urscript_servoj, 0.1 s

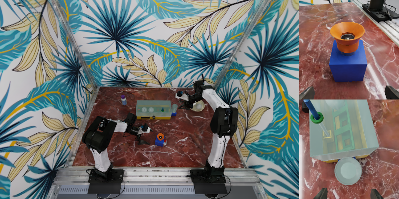R joints 2 121 105 -63 -39 -74, 445 -182 131, 11 63 -77, 98 -17 0, 55. L joints -22 105 43 -8 68 69, 224 43 58, -23 -91 -35, -97 25 -1, 90. Camera -106 55 889, 62 -1 -78, 0 -100 1
servoj([0.0410, 2.1051, 1.8322, -1.0953, -0.6758, -1.2950]) # right
rq_move(104) # right
servoj([-0.3798, 1.8290, 0.7510, -0.1364, 1.1838, 1.2084]) # left
rq_move(9) # left

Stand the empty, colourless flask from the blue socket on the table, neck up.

servoj([0.0723, 2.1146, 1.7878, -1.0231, -0.6692, -1.2581]) # right
rq_move(102) # right
rq_move(7) # left
